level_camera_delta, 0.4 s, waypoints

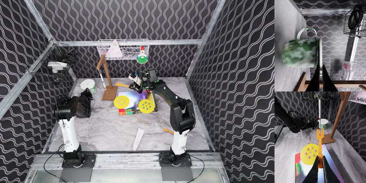R -52 633 555, -87 43 25, 28 0 96, 12. L -433 766 642, -22 -1 97, -1 -100 -1, 5. Camera 867, -1 78 63, 100 1 0

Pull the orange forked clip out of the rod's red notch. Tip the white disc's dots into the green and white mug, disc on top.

R500500500500500500488 L500499503500500501535
